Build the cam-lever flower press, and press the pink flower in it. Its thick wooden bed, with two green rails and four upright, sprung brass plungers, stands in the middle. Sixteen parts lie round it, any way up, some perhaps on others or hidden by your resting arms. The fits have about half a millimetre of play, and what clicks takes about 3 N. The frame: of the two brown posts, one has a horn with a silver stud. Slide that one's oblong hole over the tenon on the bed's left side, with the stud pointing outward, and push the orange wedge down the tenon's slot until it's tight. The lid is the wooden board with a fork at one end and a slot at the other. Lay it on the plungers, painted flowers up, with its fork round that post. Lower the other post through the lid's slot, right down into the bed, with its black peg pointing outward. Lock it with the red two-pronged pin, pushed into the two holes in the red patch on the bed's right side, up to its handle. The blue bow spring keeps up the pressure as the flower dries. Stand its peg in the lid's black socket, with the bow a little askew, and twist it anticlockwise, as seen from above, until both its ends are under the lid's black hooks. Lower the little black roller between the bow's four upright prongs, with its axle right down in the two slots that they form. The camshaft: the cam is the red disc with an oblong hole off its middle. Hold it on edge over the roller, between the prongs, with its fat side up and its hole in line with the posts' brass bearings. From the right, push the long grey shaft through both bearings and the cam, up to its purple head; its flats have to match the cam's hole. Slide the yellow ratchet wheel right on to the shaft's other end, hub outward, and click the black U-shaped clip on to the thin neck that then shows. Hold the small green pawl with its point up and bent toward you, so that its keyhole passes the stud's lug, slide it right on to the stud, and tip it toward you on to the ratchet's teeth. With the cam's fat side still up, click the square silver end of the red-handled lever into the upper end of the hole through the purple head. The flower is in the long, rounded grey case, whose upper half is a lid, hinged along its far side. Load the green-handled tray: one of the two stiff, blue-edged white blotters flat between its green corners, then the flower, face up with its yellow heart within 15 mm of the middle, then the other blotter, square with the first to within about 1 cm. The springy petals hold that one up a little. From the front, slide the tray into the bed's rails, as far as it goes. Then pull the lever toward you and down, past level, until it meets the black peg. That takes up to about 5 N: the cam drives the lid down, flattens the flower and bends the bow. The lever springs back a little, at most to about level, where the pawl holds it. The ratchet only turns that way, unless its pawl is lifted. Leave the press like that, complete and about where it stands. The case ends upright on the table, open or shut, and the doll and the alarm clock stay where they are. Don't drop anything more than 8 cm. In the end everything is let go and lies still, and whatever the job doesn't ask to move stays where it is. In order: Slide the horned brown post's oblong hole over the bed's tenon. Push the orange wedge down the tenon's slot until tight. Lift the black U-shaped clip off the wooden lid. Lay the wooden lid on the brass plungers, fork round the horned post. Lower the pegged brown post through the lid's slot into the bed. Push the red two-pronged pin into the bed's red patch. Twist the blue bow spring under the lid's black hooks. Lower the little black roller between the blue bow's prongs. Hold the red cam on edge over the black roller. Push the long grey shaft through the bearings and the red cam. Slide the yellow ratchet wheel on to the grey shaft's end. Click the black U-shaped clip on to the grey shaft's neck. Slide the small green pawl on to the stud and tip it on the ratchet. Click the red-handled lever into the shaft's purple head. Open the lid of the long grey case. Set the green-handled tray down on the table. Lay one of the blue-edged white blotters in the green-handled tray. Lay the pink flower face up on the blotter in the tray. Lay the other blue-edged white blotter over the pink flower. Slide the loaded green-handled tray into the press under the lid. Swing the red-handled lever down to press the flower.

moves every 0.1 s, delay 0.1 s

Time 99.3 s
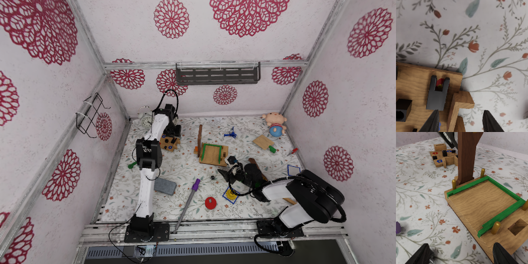C550 R530700355432534566569499572061 L463709414518597519597486480043

L489498516509512509500
L489497515509512509500
L488497515509512509500
L490497515508510508500
L492498513507507506500
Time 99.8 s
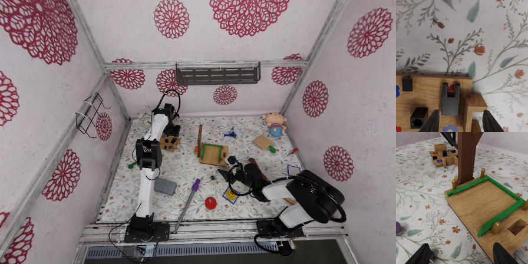C550 R530700355432534566569499572061 L460709417514597521594494467043

L495498512506504505500
L496497511505502504500
L497498510505502503500
L497497509505501503500
L498498507504501502500
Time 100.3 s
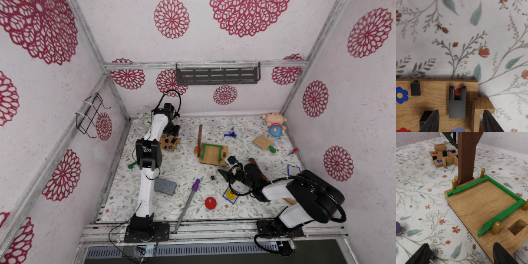C550 R530700355432534566569499572061 L460709418512596524593497463043

L499499505
L500499502
hold
hold
L500498499
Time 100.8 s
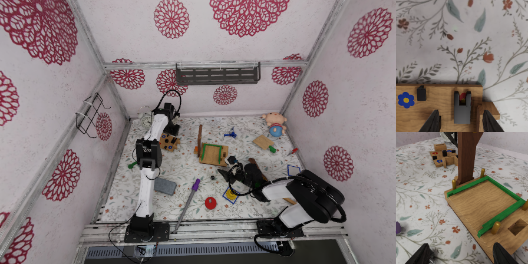C550 R530700355432534566569499572061 L459709420511596526593500463043

L501497499
L501497500
L500497500
L501496500
L501496500
L500496500
L500496500
L501496500
L501496500
L500496500
L500497500
L501496500
L500496500
L500497500
L501496501
L501496501
L504505502
L506512503500501499500
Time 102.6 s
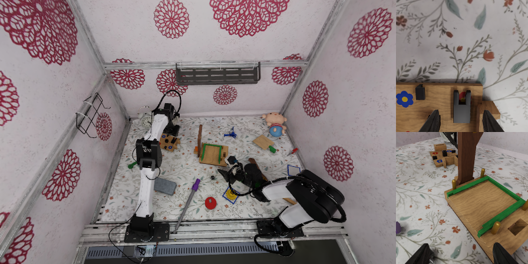C550 R530700355432534566569499572061 L459709419510596525593499463043

L507517503
L506521503
L505525502
L504526501
L504525500
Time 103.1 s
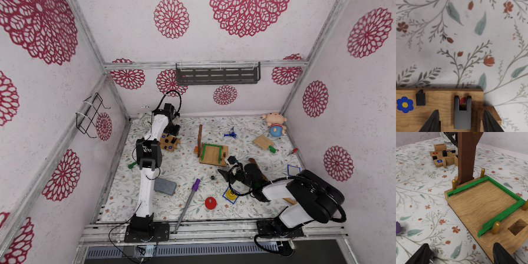C550 R530700355432534566569499572061 L459710421511596527593500463043

L504525500497501500500
L504526500497501500500
L504529500497501500500
L504531500497501500500
L504532498496501501500
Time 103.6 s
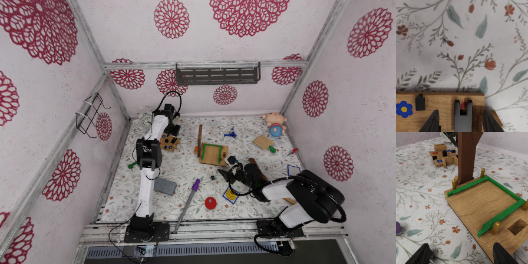C550 R530700355432534566569499572061 L460711422512595529593500463043

L504530497495500501500
L504528497495500501500
L504528497495501501500
L503528497495501501500
L503528497495501501500
L503524497496500501500
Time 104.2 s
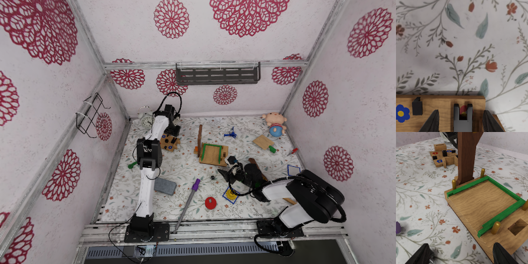C550 R530700355432534566569499572061 L460715422511596527593499463043

L502514498
L501503501
L499499501
L498500500
L498500499
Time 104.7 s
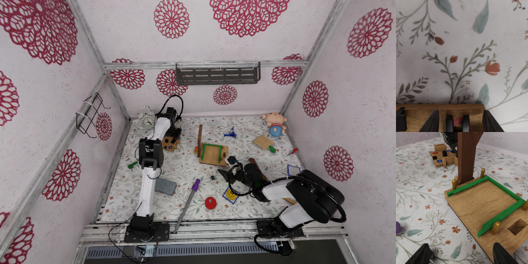C550 R530700355432534566569499572061 L461719421511596525592499462043

L498500499
L498499499
L498497500
L499497500
L499497500
L500497500
L499497500
L500496501
L500496501
L500497500
L500497500
L500497500
L500496501
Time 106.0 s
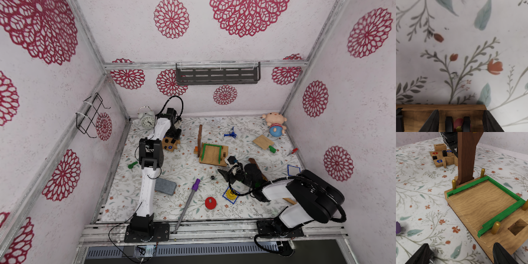C550 R530700355432534566569499572061 L461720421511596524593499462043

L500496501
L500496501501500499460
L500496501501500500460
L501496501501500500478
L501497501501501500478
L500497501501500499478
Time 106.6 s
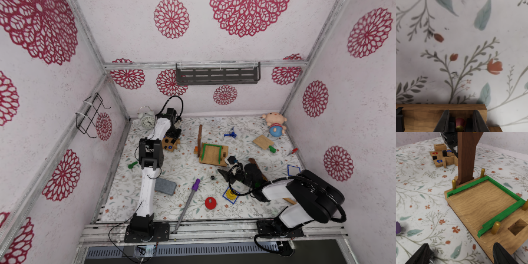C550 R530700355432534566569499572061 L461720421511596524593499462023

L500498501
hold
hold
hold
hold
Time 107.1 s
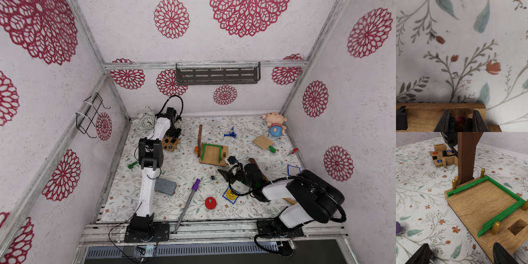C550 R530700355432534566569499572061 L461719421511596525593499462023

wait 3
L498490499
L495478499499499500490
L489467489498497501490
L482461480497494501490
L475472464494492502490
L472479458493490502490
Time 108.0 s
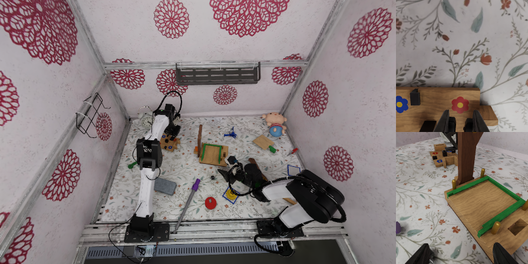C550 R530700355432534566569499572061 L459708416511596524594498465023

L473484461494490503490
L476491465495489503490
L479498464494488503490
L481503464493488503490
L486509470491486503490
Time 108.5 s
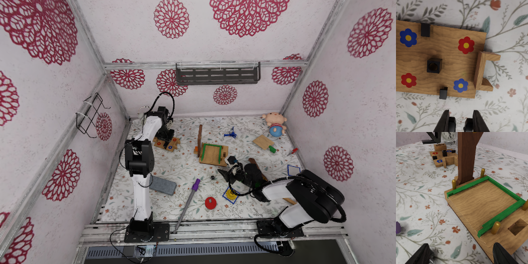C550 R530700355432534566569499572061 L452703399508598515597496476023

L491514475488484503490
L494520480486483503490
L496525480484483504490
L497531483484486504490
L497536488485488504490
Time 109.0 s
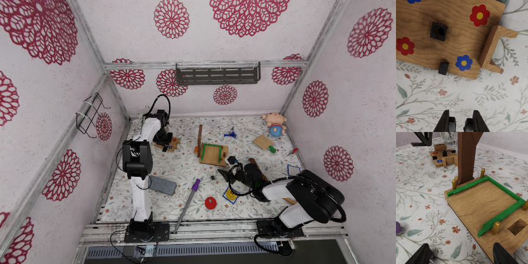C550 R530700355432534566569499572061 L450706393505600507600495495023

L497531491489493504490
L498527493492496504490
L498524495494498504490
L498527494494498503490
L497527494494499503490
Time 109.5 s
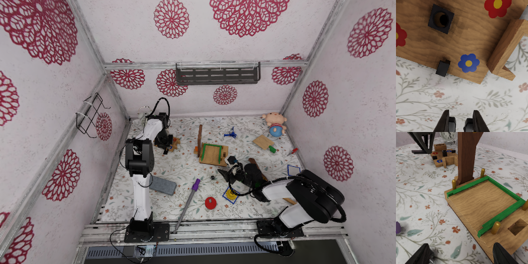C550 R530700355432534566569499572061 L450711392505600503600495501023

L497528493493499503490
L497527494494499503490
L497528494494499503490
L497530493493500503490
L497528494494500503490
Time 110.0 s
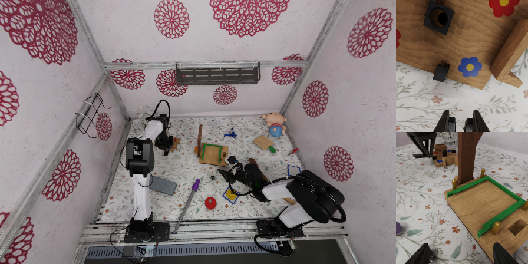C550 R530700355432534566569499572061 L450714392505600503600495502023

L497526494494500503490
L497523493494500503490
L497521494494500503490
L497520493493500503490
L497520492493500503490
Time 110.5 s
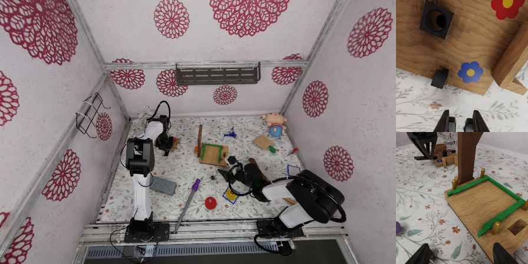C550 R530700355432534566569499572061 L450716392505600503600495502023

L497520492493500503490
L497516493494500503490
L498508495496500502490
L499501497
L500497500
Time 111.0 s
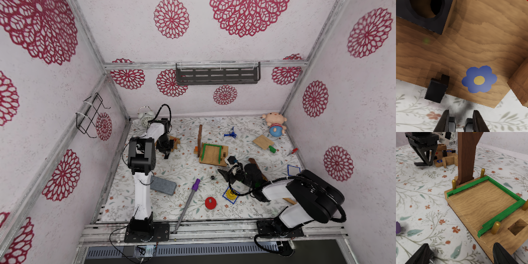C550 R530700355432534566569499572061 L450721390502600497600498502023

L500497501
L500497502
L500498502
L500498502
hold
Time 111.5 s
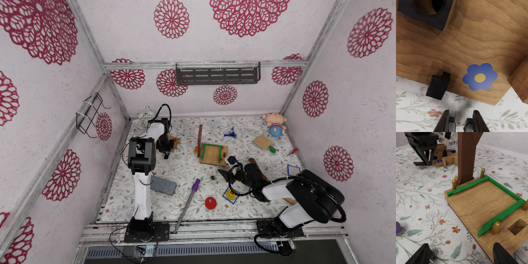C550 R530700355432534566569499572061 L450721390502600497600498502023

hold
hold
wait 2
L500501500504500500490
L501501500508500501490
L501501500512500501490
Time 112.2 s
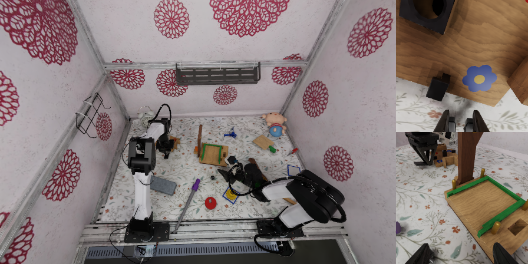C550 R530700355432534566569499572061 L449723389502600497600498502023

L501493504517500501490
L502494507519500500490
L502494509521500500490
L502494511520500500490
L502494511519500500490
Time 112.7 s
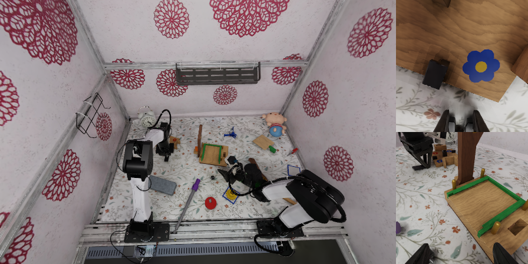C550 R530700355432534566569499572061 L450723388501599514600499501023

L502495511515500500490
L502495510511500500490
L502495509508500500490
L501495507506500500490
L500496504504500500490
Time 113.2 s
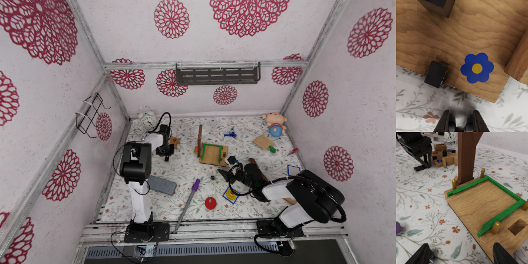C550 R530700355432534566569499572061 L450722389500597523600499501023

L500495504504500500490
L500496503503500500490
L500496502
L500496502
L500496501
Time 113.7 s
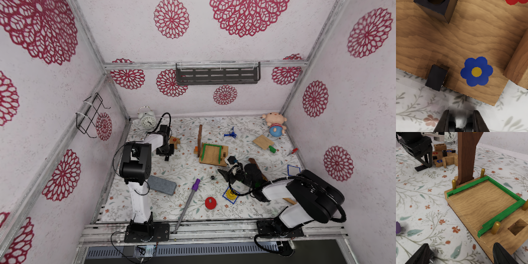C550 R530700355432534566569499572061 L450722390500597525600500501023

L500496501
L501497500
hold
hold
hold
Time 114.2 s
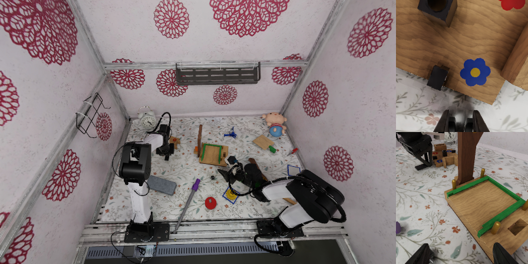C550 R530700355432534566569499572061 L450721390500596526600499501023

hold
hold
L501499500
L502498500500501499490
L502498501501501499526
L502498501501501499526
L502498501501501499522
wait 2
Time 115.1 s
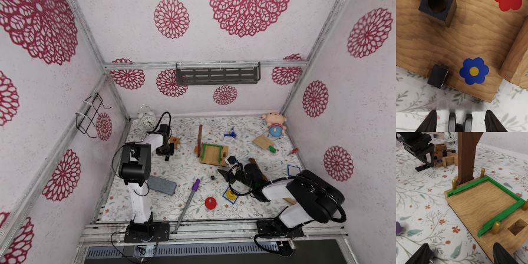C550 R530700355432534566569499572061 L450721390500596527600499501048

hold
hold
L501495498
L500488497
L500483495
L500481493
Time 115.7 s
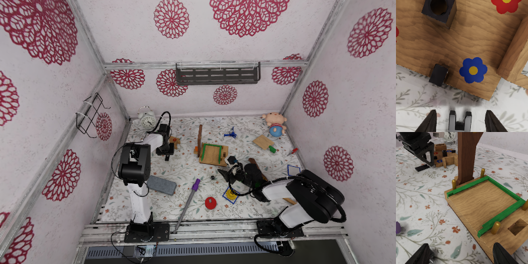C550 R530700355432534566569499572061 L450718390501596528600499501048

L500487494
L500494496
L501488498497499500532
L501478500498497500532
L504476507498491500517
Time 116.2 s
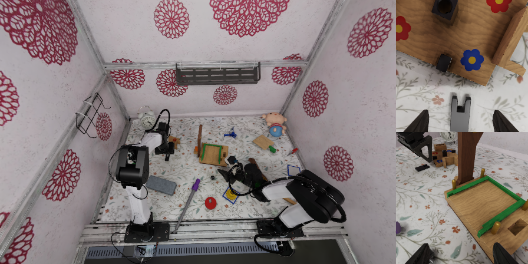C550 R530700355432534566569499572061 L450713389500596527600499501079

L507479512498485500500
L509488514496479500500
L508501513494474500500
L506514509491471501500
L504518506490469502500
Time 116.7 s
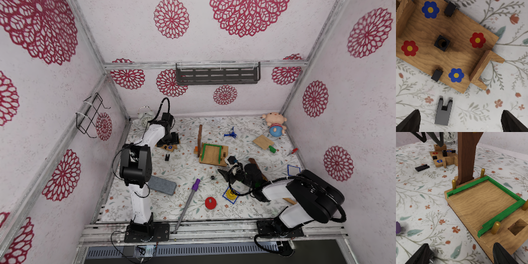C550 R530700355432534566569499572061 L456704397498596529598495521080

L504515506492468503500
L505512507494468503500
L504513505495468504500
L504515504496468504500
L503517502496468505500
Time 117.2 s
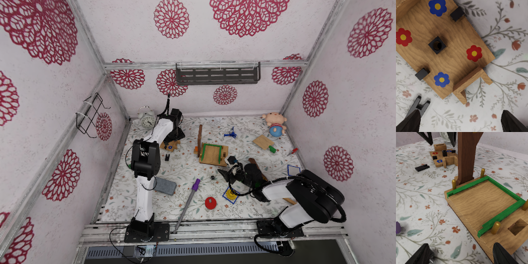C550 R530700355432534566569499572061 L462704403490596526584495553080

L503517501496468505500
L502517500497468506500
L501517498497470506500
L497517494497476507500
L495517492497479507500
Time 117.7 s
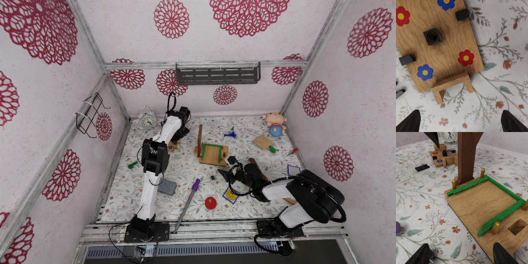C550 R530700355432534566569499572061 L467705407482595523563493578080

L495517492497480507500
L497517495498480507500
L496517496497484506500
L495518493497485507500
L494518492497485507500
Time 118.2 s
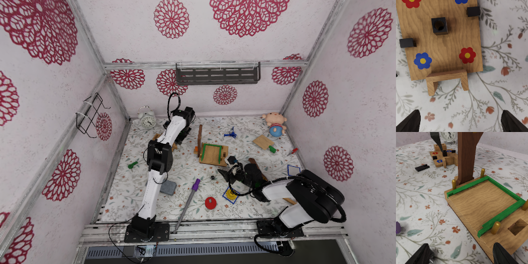C550 R530700355432534566569499572061 L470706407476595522547492588080

L492517492497488507500
L492516493496492506500
L491516493495495506500
L490516494495496506500
L490516495495497506500
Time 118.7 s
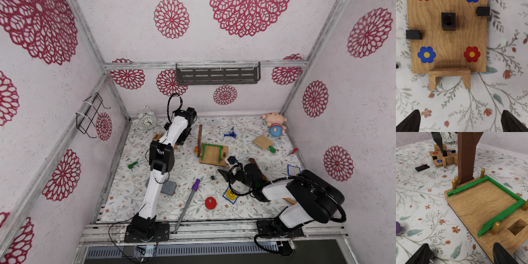C550 R530700355432534566569499572061 L470706406474594521539491592080

L490516495495498506500
L492514495495499505500
L494508496497499504500
L496501498
L498497500
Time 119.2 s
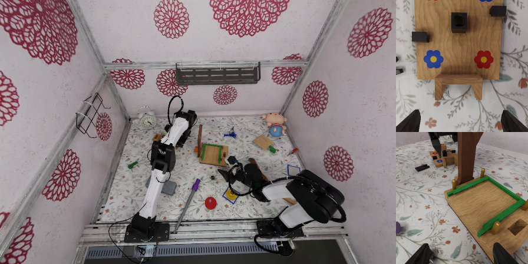C550 R530700355432534566569499572061 L468711405468594515537497593080

L500498501
L501498501
L501498501
hold
hold
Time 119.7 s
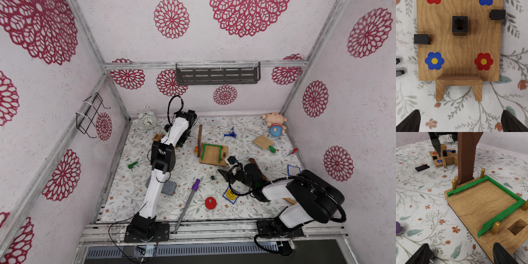C550 R530700355432534566569499572061 L468710405468593516537497593080

hold
L498508501
L496516501498500500500
L497516501
L498515503
L497519503
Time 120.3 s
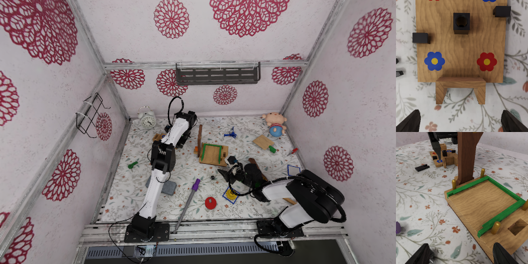C550 R530700355432534566569499572061 L468712405468593515537498593080

L496520502
L495519502
L495516503
L495516503
L496513503
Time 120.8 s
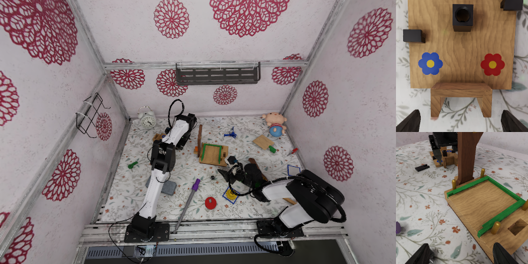C550 R530700355432534566569499572061 L467718404467593514537499593080

L496512504
L496513502
L496511502
L496508502
L497506502
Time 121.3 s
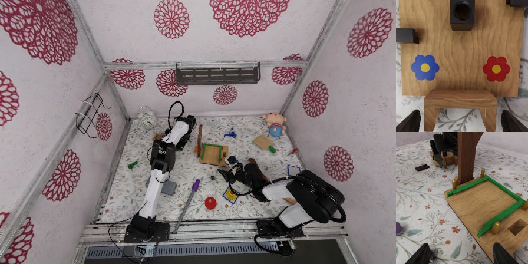C550 R530700355432534566569499572061 L467721405467593515537498593080

L497505501
L497505500
L497505500
L497504500
L498502500
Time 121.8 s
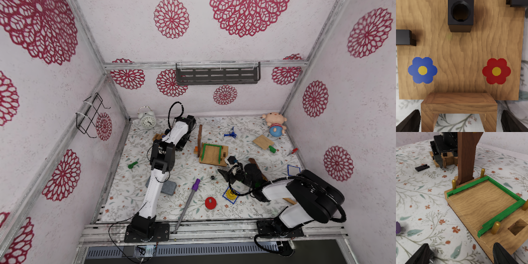C550 R530700355432534566569499572061 L466722405467593515537498593080

hold
hold
hold
hold
hold
L501500500499500499460
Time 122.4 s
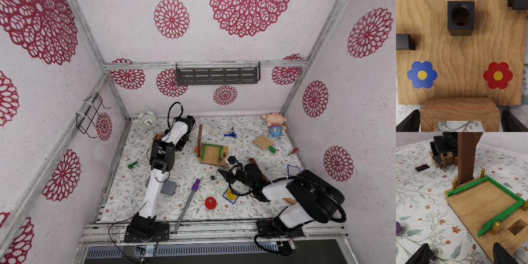C550 R530700355432534566569499572061 L465722405467593515538499593080

L501500500499500499460
L501499500500500499460
L501499500500500499460
L501499500500500499460
L501499500500500500460
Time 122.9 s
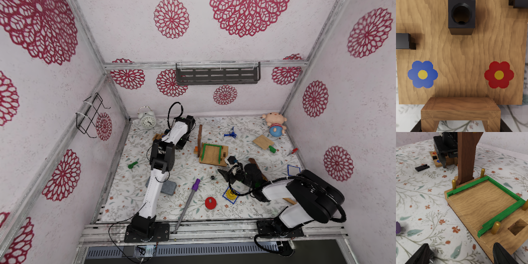C550 R530700355432534566569499572061 L466722405468594514538499593054

hold
hold
hold
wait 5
R499499500500497497521 L499488500
R498498499501493494521 L499475500500501500490
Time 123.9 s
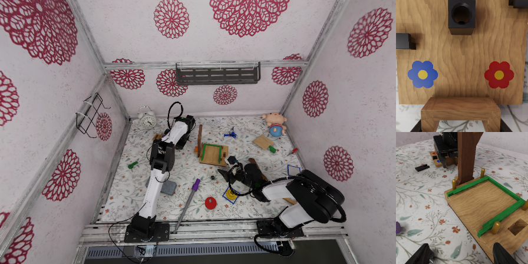C550 R530700355433534566569499572070 L466721405469594514538499593054

R499494499501488489512 L496463496498507499490
R499487498502484487500 L492456492496514499490
R501484492501480485500 L488454485495520499490
R503487484499477483500 L486444485497524497490
R505490478497475481500 L485436485499526496490
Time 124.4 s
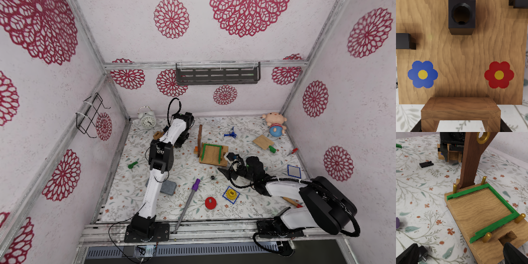C550 R531693357429540558558486581081 L465713402474596510551505586054

R505491475496473481500 L487437487501528496490
R506490474495472481500 L488444484501529496490
R507488472495472482500 L489452480500529497490
R507485472495472483500 L489455480501529497490
R507482471495471485500 L490455480503530497490
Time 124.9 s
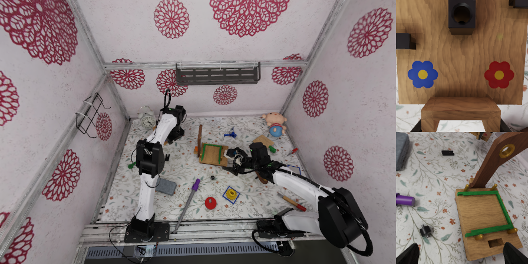C550 R533683355426555538529475592081 L460695395484598514576503565054

R507481473495471486500 L490456479504530497490
R507483474494471487500 L491456479506530497490
R507486475493470488500 L492458480507530497490
R506486476492470489500 L492461479508530497490
R506484477492470491500 L493463478508530497490
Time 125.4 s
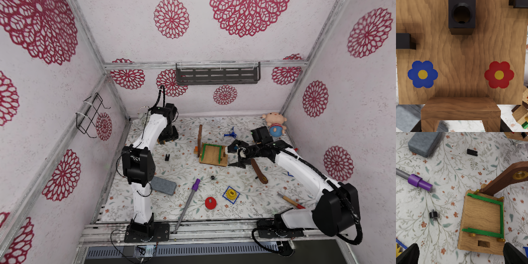C550 R535672354427567517495471595081 L456683384493598516594500535054

R507482476492470493500 L494465477509530497490
R507484474491474496500 L495467478510530498490
R507486472491477498500 L496469477511530498490
R505492472490484499500 L498472478512530498490
R503496475490490500500 L500474478513530498490
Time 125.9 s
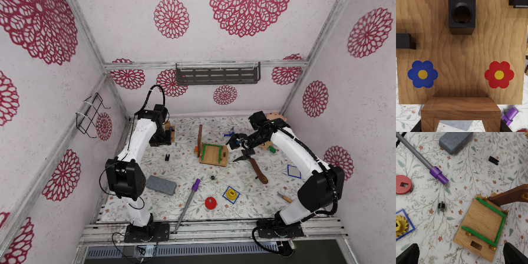C550 R537665353432573496466472590081 L453674372502598520600497501054

R502498480491494501500 L507477480514530498490
R501498484492497502500 L513480481515530498490
R499497488493498502500 L519484484515530499490
R499497489493499502500 L523487485515530499490
R499497491494499502500 L530490486516530498490
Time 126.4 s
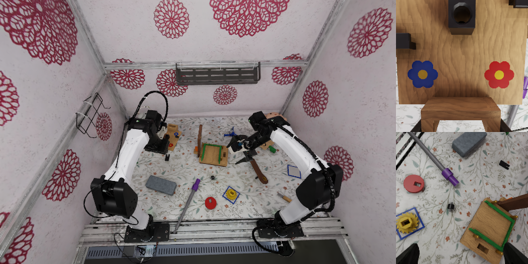C550 R538665350432573491462476589081 L455671360509597524595499468054

R500498493496499501500 L534493486516530498490
R500499496 L538495487516529497490
L542496488516529497490
L544498489516527496490
L545499488516525496490
